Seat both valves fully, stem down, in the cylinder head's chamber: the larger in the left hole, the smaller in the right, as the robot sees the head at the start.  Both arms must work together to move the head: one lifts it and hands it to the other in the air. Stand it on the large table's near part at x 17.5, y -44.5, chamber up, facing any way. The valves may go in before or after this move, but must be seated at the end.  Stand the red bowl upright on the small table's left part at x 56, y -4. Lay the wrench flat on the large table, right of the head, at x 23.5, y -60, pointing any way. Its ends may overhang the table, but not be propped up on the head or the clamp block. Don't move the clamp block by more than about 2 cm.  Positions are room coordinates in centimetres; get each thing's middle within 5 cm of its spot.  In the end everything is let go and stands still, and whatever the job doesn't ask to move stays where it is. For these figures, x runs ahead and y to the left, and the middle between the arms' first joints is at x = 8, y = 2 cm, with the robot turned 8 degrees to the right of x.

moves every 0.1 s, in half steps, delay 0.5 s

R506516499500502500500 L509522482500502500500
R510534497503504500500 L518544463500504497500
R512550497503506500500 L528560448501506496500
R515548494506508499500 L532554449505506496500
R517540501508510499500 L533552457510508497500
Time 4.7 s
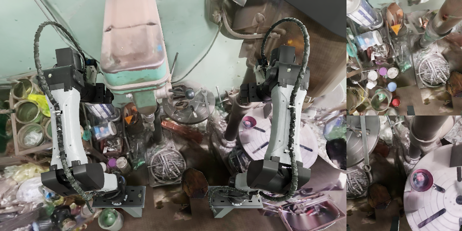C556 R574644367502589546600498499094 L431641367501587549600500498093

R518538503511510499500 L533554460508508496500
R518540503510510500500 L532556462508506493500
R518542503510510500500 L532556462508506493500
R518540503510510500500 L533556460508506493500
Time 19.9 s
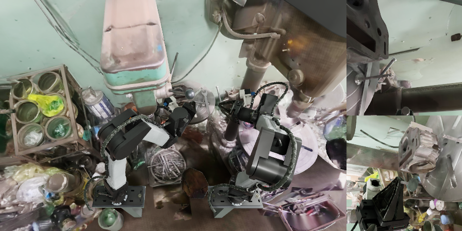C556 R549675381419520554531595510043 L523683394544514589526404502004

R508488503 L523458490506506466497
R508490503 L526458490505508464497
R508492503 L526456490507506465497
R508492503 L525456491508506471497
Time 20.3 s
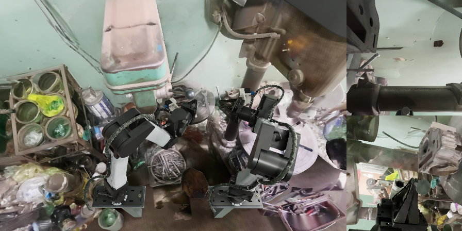C556 R548672382415510552521597515043 L524680394547507588506400505004

R508492503 L522458492509506479497
R508492503 L518460493509504485497
R508492503 L515466494510504487497
R508494503 L515468494509504489497
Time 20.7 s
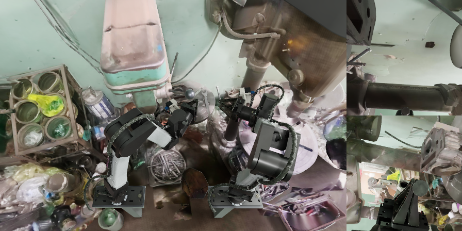C556 R548671382415510552520597515043 L526679394547502588494400506004

R506494502 L513470493509504492497
R503494502 L513470493509504492497
R503494502 L513470493509504492497
R503494502 L513470493509504492497
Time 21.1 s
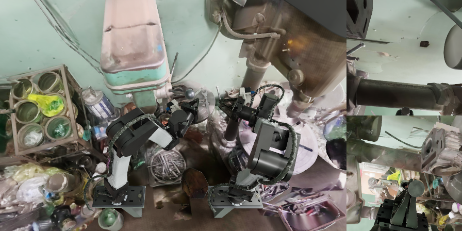C556 R548671382415510552520597515043 L527678394548500588489401506004

R503494502 L513470493509504492497
R502494504 L513470493509504492497
R502494504 L512474494508504493497
R502494504 L511480496506502495497
R502494504 L507488498
R502494504 L504494498
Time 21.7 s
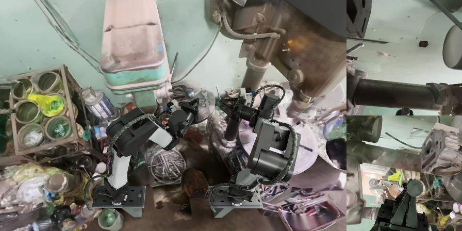C556 R549671382415510552520597514043 L527678393548499588488401506004

R500494503
R500496503
hold
hold
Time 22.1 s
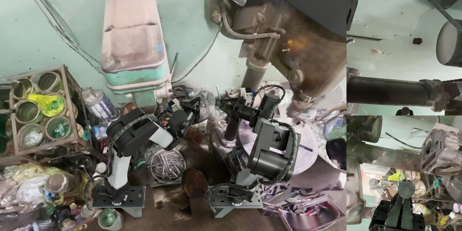C556 R549671382415510552519597514043 L528674393549495587484401503004

R483502512
R462506523
R447510532
R442518536
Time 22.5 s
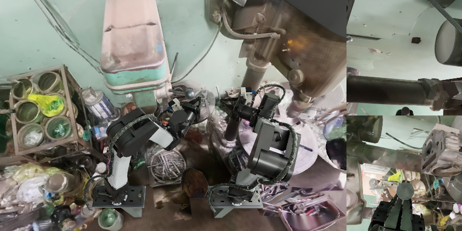C556 R549670382415509552520597514043 L528674393549495587484401503004

R455518536498508499500
R463516535498510499500
R472514529498510499500
R477512523498508499500
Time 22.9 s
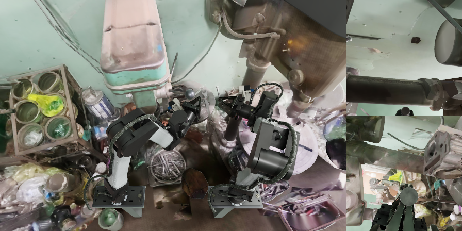C556 R544670384414509550519597516043 L529674393549494587484401502004

R485510519498508499500
R491508515500508500500
R495506514500506500500
R494506511500506500500
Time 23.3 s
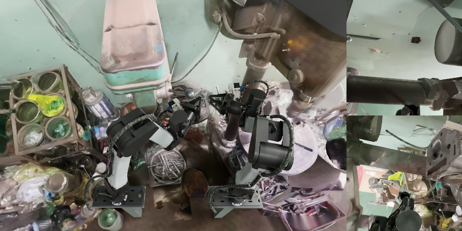C556 R537671389414509550519597516043 L529674393549494587485401502004

R497508508498506499460
R497506508500504497460
R498506506500504497479
R496506505500504497479
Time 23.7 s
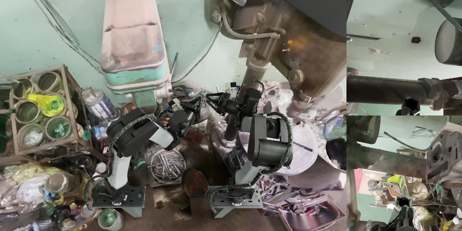C556 R535672391414509551519597515043 L529674393549494587485401502004

R496506505500504497479
R496506505 L500504500499500502527
R496506505 L500504500499500502527
R498506503 L500504500499500502519
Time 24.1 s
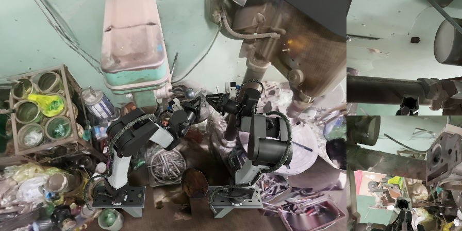C556 R535672391415509551519597515022 L529674393549494587484401502004

R500506503
R502504501
hold
R521496512 L486506476499500502508
R542490520502502497490 L471508450499500502508
R532466537510500490490 L463518446500500510507
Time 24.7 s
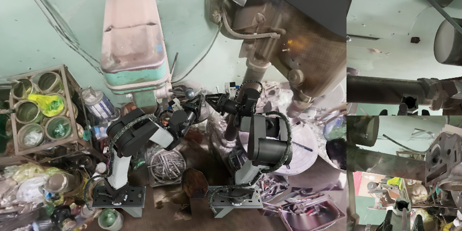C556 R534672391415510552519597514022 L529674393549494587484401502029

R513450548512500484490 L461508455507500513500
R492454539511498483490 L468490476511498511500
R479458537510500480490 L471496485513498515500
R475462539509502479490 L473504492512498520500
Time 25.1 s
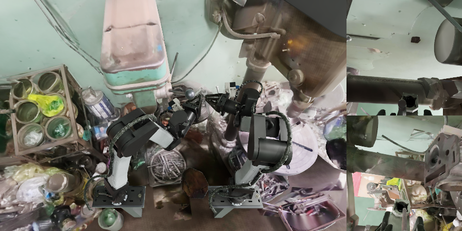C556 R536672393416510553520597514022 L528676390550496587486401504037

R474450546511504476490 L475510496513498525500
R474440553515504474490 L474518498512498530500
R476446554515506474490 L473526499513496533500
R477458553511506473490 L472534501511496534500
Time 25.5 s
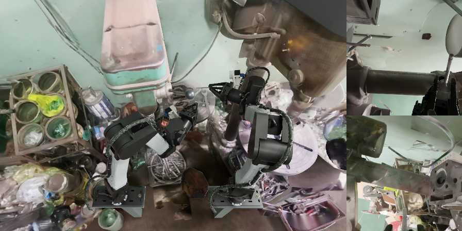C556 R537662401416512554527594522022 L524681385551500586496400503039

R478466554508506473490 L470540502510496536500
R477464556508506473490 L470544502509496537500
R477460556511506473490 L469544504509496537500
R476460554511506473490 L469544504511496539500
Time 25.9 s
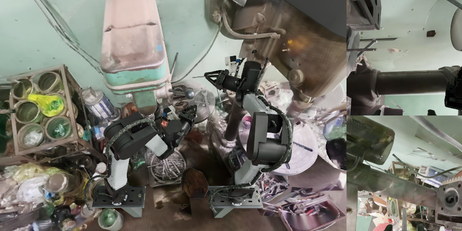C556 R532649409418515555538587532022 L523683384551502586509400497039

R476460554509506472490 L468546503511496541500
R479468550508506473490 L469542501509498537500
R479482547506504469490 L472540501511496541500
R479496544501502466490 L474542505512496547500
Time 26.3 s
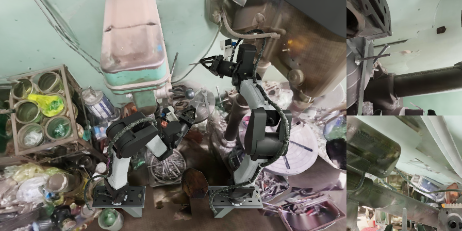C556 R527639418421520558548579538022 L521688384549506587526404492039

R479524537494498462490 L479540507511494551500
R482552524486494459490 L487534507511494554500
R486592499475490460490 L499522512508492555500
R489616484468486460490 L509516515506492555500
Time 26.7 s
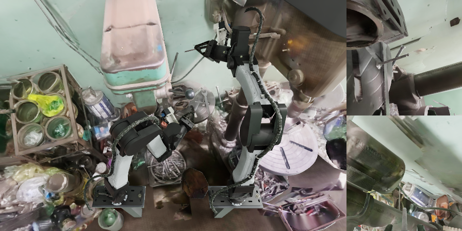C556 R522629426424524561558569544022 L518694384548512587543411488039

R496606479470488470490 L508514509501492544500
R496604476470486470490 L509508507500492543500
R496602472472486471490 L508502509501490544500
R494588475477486474490 L510492510502490540500
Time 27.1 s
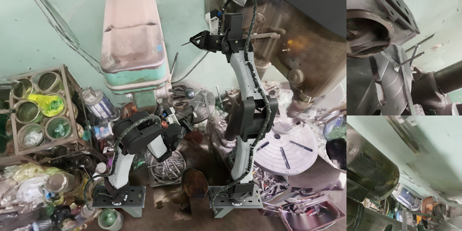C556 R518629432428537559567558546022 L517698386543517589563424484039

R494596472472484474490 L514484511502490540506
R494600472471484472490 L511484511501490541506
R494590475474486475490 L509484512501490538500
R493594469472486474490 L510484510501490541500
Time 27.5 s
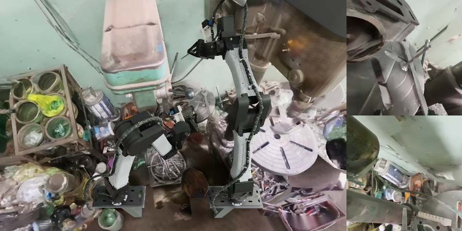C556 R517643429432555548573553543022 L521701387537524590578439484039

R493588469476486476490 L507486508501490541500
R497588475474488478490 L507488508501490538500
R502568478479490484490 L496496505500490530500
R499552482486494489490 L498502506499490534500
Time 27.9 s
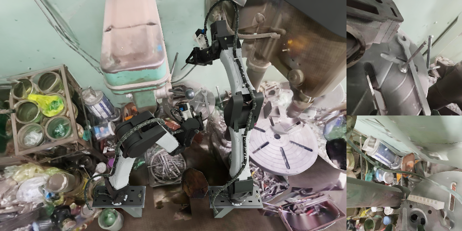C556 R515655427436567537576549542022 L527698389531528591588454485045

R498544483491496493490 L501506508498490539500
R495542484491498495490 L508504509499490540500
R497520488 L499510504498492532500
R499490494 L492516501497492530505
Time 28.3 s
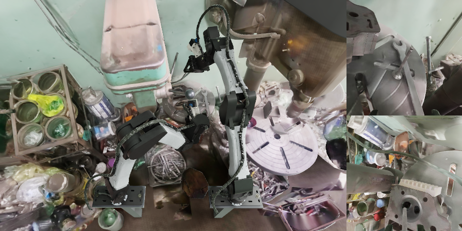C556 R513666424441577526578545543022 L531695391524530592594468486045

R502474497507500501490 L490518503498492529505
R504472495 L498510506499492527500
R504474495 L502506504500492526500
R503474492 L502504504499492527500
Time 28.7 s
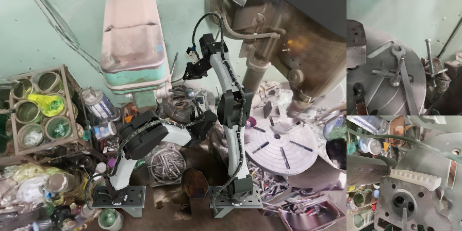C556 R512676422444581519579546540022 L535692392518532593597481488045

R503474492 L495506504499492524500
R503474492 L490510503498494519500
R503476492 L484512501497494513500
R503476492 L486512499498494509500
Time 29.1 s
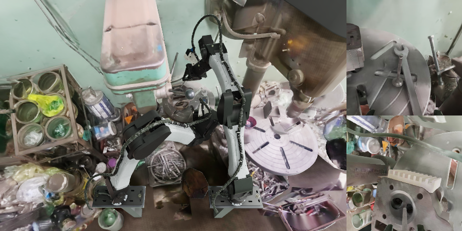C556 R512676422444580520580545541022 L536693393513534593599491489049

R502478494 L487510500499494507500
R502486497 L489508501499494504500
R502496497 L489508501499496504500
L490506500
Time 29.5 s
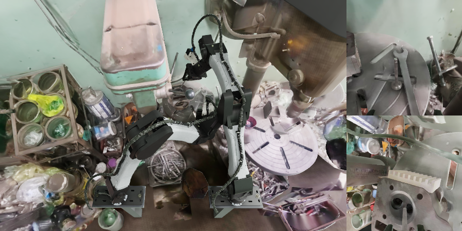C556 R512675422444580521580545541022 L537692393510534593600499490049

L490506500
L490506500
L490506500
L490506500
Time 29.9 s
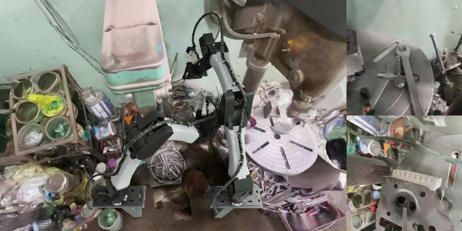C556 R512672422444580522579544542022 L537693393509535593600500491049

L492506501
L492506501
L494504501
L494504501
L494504501
L496504502
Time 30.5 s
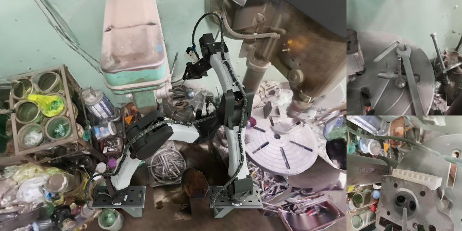C556 R512673422444580522579544542022 L536693393508535593600501491049

L496504502
L496504502
L496504502
L496504502
L497504500
L497502500
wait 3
R494504498
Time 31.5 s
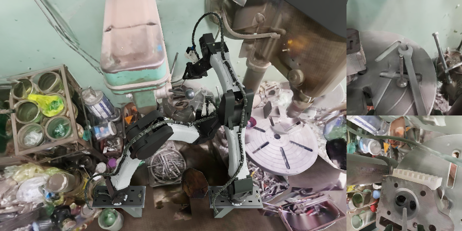C556 R512672422444580522579544542022 L536694393507535593600502492049

R490506497
R488508499
R484508501
R482510501
R483508502
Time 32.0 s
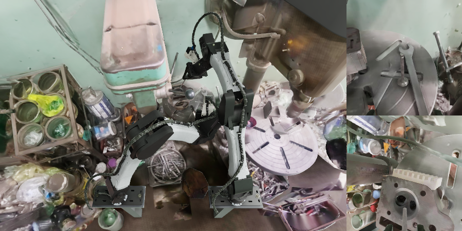C556 R512673421444580522579544542022 L536694393507535593600502492049

R485508503
R485508506
R488506506
R487508507
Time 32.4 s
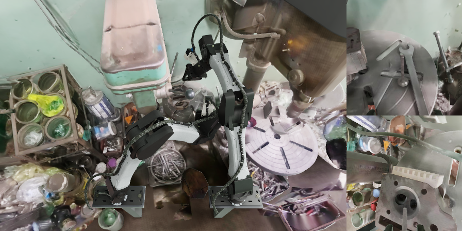C556 R511675420444580520579544542022 L536694393507535593600502492049

R488510506
R488510506
R488510506
R487510507504504501490
